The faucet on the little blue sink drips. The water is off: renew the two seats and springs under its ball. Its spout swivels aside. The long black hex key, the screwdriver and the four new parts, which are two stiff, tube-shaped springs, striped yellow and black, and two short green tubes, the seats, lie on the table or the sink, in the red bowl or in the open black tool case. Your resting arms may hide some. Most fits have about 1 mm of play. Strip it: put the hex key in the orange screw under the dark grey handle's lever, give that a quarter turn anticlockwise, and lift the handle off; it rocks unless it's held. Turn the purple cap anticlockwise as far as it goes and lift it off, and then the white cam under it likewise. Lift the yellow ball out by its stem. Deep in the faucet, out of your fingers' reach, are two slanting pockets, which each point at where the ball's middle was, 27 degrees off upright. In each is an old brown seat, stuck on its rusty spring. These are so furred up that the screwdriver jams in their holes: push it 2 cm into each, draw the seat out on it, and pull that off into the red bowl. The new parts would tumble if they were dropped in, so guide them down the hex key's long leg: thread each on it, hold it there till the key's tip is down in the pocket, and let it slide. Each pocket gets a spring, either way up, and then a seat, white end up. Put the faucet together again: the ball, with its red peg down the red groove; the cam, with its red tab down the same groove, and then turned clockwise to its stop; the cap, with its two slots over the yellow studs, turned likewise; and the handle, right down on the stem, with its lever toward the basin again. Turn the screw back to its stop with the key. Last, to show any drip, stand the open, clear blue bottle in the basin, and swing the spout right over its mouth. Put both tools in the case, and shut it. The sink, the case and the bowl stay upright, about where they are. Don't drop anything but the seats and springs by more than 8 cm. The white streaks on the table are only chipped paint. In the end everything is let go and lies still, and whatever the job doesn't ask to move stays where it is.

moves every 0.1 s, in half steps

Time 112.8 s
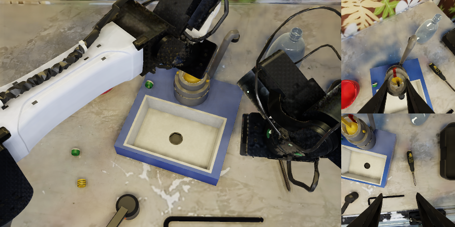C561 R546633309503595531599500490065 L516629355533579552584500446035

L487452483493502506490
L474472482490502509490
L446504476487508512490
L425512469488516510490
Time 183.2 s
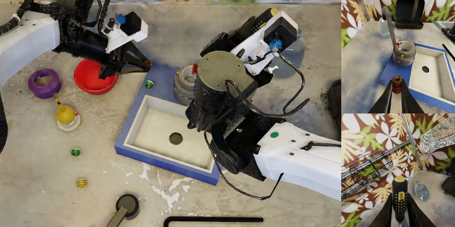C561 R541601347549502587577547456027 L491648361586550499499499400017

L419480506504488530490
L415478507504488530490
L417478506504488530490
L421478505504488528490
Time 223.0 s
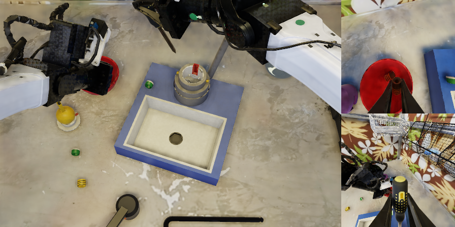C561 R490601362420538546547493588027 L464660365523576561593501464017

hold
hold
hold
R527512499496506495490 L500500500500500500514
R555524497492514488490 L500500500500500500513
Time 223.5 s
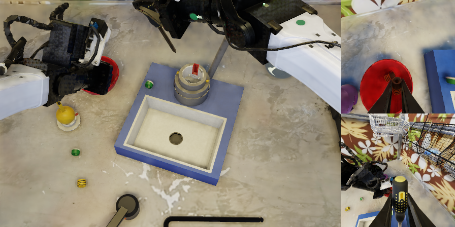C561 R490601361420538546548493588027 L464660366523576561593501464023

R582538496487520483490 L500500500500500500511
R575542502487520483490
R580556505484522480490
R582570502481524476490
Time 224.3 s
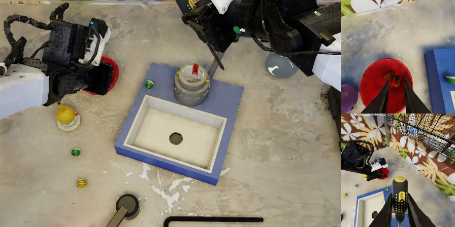C561 R514608359437554556563493577027 L464660365522577560593501464029

R604576492477528471490 L501426502
R603576490477528471490 L500412500
R604578488477528471490 L499406498
R604578486475528472490 L499426496
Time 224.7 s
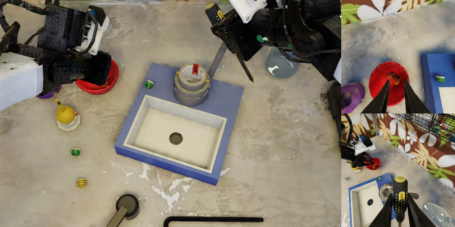C561 R528614358451563560572491569027 L464652366522576561593501464029

R604576486475528472490 L498450494
R605574483475528472490 L498472492
R607576481475526472490 L498476492
R606576479475526470490 L499472498
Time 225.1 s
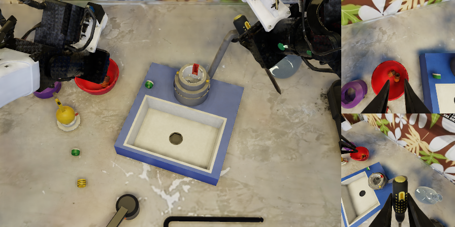C561 R542620357465572560579488560027 L464650365522578559593501465029

R606574479475526470490 L501472502
R578562481479520477490 L503480503
R579560478479520477490 L503494503
R585562476477520477490 L501504502
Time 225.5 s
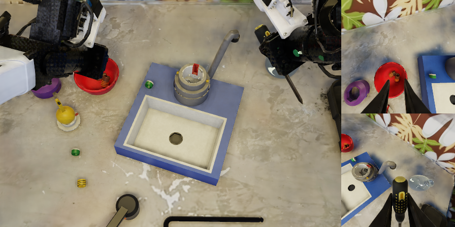C561 R552625356478578558584484552027 L464646365522576561593501465029

R599566475477524475490 L501506502
R578558476480520479490 L501506502
R577560472477520477490 L501506502
R582558473477520477490 L501504502
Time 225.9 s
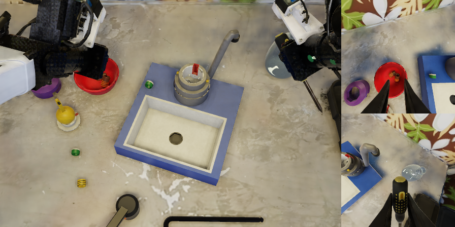C561 R563630355490582556587480545027 L464646365522576561593501465029

R596564471475524476490 L501506502
R582560473478520479490 L501506502
R581562471475520478490 L501504502
R583566469473520478490 L500504500
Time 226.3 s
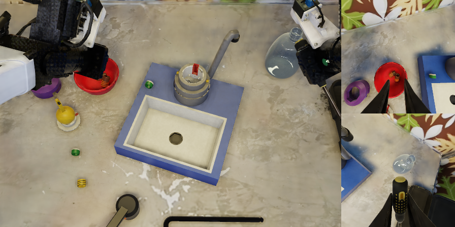C561 R574633354501585553590475537027 L464646365522576561593501465029

R595572467470522475490 L500504500
R579570470473518478490 L500504500
R578576468471518479490 L500504500
R582580467469520478490 L500504500
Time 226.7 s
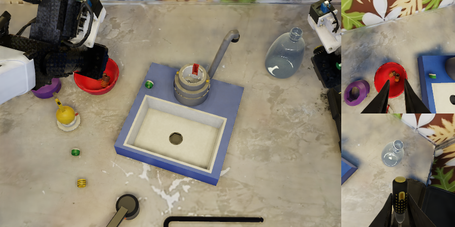C561 R584636352513586549590470530027 L464646365522576561593501465029

R595582467466524476490 L500504500
R579572470469520479490 L500504500
R578570466469520479490
R581568463471520479490
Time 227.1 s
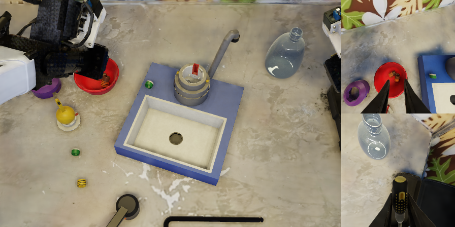C561 R595641351524588542591464523027 L464646365522576561593501465029

R589572463469522478490
R579570464472520481490
R568564467472518483490
R558558469475514484490
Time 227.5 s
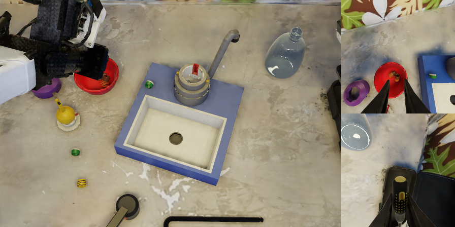C561 R605646349533588534590460517027 L464646366522576561593501465029

R556554470475514486490
R552552471477514486490
R546548473478512487490
R539544475480510489490
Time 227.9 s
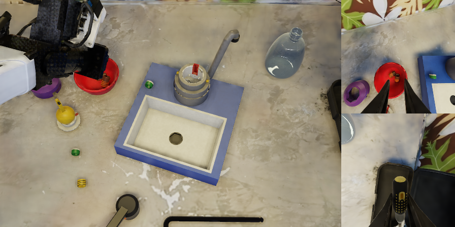C561 R610648348538587530589456514027 L464646366522576561593501465029

R536544473478510489490
R536542473481510491490
R536542473479508491490
R536542473481508491490
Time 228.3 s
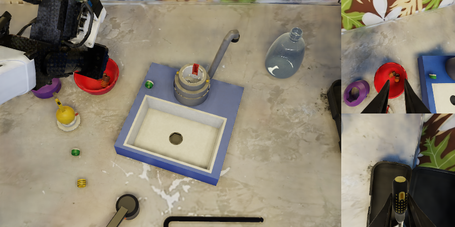C561 R613650348541587527588454512027 L464646366522576561593501465029

R528540474481508491490
R522538475481506493490
R518538474480504495490
R516538475480504495490
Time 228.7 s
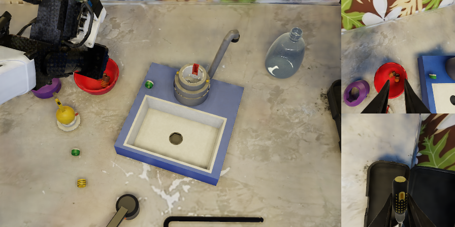C561 R614650348543586527588453511027 L464646366522576561593501465029

R516538475480504495490
R516536475481504497490
R512530476482504497490
R509518479487502497490
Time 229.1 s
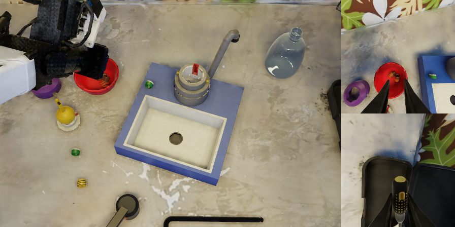C561 R616654346544587521587453513027 L464646366522576561593501465029

R503508487493502498490
R500504494
R499504496
R498504499
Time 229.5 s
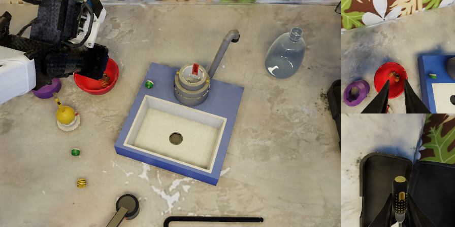C561 R617654345545587519587452514028 L464646366522576561593501465029

hold
hold
R507520502
R514536506
R519548509
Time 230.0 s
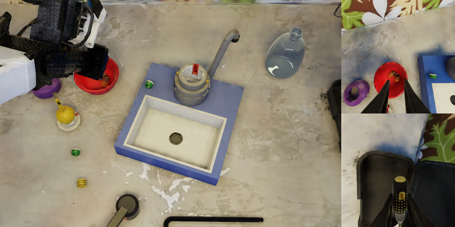C561 R618658344545588517587453514028 L464646365522576561593501465029

R520546513
R517534518
R511516518506496500490
R507514517506496500490
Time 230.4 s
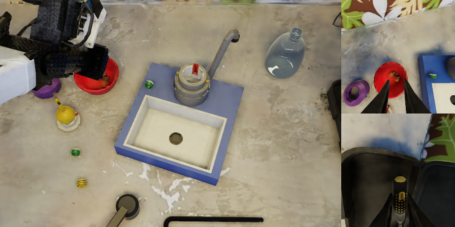C561 R620663345546588516587452514028 L464646365522576561593501465029

R502514514507496502490
R501520512505498503490
R500516508
R498514509
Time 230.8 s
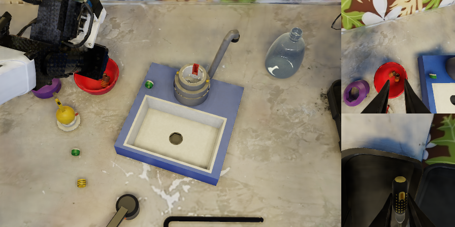C561 R621666345546587516587452514028 L464646365522576561593501465029

R498514509505498503490
R498518509
R498516509
R498510507
